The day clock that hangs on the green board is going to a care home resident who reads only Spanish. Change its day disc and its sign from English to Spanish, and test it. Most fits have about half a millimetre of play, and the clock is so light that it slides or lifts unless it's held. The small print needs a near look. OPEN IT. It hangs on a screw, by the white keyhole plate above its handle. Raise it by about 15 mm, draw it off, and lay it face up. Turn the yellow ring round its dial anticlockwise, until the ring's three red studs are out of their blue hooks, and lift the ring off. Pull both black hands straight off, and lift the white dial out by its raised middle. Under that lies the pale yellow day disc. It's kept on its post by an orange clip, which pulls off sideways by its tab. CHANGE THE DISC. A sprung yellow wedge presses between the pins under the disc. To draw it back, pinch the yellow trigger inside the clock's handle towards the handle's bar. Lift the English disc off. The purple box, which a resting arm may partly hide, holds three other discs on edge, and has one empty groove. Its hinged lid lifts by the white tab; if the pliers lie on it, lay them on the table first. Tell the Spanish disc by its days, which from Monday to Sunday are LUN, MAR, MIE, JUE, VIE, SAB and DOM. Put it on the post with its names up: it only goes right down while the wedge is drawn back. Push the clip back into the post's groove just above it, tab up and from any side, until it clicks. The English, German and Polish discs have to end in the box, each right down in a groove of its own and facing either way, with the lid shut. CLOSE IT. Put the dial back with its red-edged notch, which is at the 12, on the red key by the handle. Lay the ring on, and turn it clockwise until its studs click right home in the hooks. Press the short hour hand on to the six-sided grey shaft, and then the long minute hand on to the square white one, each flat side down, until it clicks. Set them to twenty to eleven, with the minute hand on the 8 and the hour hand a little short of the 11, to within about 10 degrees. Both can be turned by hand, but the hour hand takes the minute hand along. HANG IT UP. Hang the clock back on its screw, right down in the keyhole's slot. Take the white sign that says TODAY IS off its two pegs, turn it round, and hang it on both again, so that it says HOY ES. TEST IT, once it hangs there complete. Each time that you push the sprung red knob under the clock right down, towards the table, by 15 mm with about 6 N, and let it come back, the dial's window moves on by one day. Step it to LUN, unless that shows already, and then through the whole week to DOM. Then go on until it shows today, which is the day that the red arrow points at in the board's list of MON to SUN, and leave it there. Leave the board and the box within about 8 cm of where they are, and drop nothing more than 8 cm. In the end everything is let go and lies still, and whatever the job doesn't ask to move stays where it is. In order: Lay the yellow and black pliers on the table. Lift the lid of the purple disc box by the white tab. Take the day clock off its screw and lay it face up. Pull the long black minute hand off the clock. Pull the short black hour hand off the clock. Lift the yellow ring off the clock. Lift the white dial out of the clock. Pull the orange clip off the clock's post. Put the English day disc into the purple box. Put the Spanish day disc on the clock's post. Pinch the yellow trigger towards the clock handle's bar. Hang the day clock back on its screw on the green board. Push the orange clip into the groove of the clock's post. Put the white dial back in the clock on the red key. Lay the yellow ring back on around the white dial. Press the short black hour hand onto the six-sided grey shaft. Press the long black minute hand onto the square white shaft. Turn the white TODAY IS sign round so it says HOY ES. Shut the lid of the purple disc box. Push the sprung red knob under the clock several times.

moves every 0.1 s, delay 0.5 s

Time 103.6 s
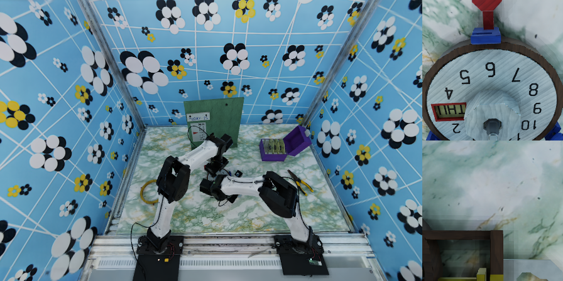C550 R525716348540580545574501433015 L503706365502600505567495574066

L500496501
L500496500
L500496501
L499497500
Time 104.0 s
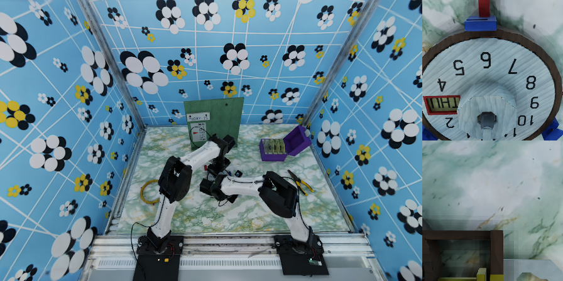C550 R525716348540580545574501433015 L506706364502600505565495575066

R500501498 L499499499
L498500498
hold
R500501498
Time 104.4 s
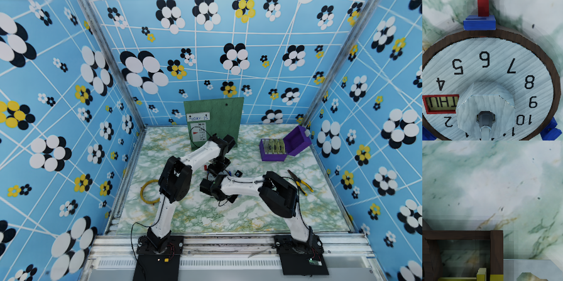C550 R525716348540580545574501433015 L506706364502600505565495576066

hold
hold
hold
L500508500
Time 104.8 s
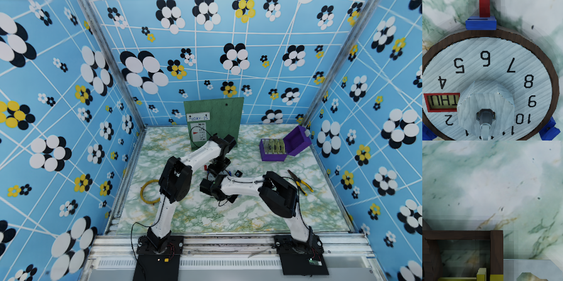C550 R525716348540580545574501433015 L506705364501600506564495576066

L499515499
R500501498 L499520499
L499521499
L501516501
L501514502
L501514502
L501514501
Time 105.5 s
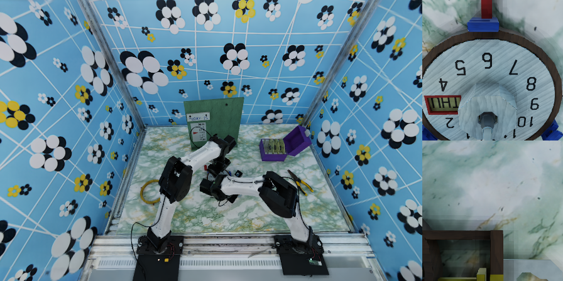C550 R525716348540580545574501433015 L505707364500600506564496576066

L501515501
L500515501
L500512501
L500509501
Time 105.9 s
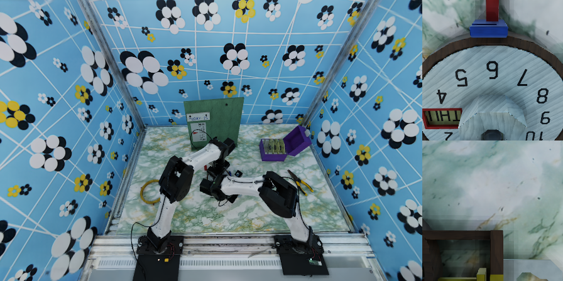C550 R525716348540580545574501433015 L505711363500600506564496576066

L500506500
R500501498 L499505500
L499504500
L500502500
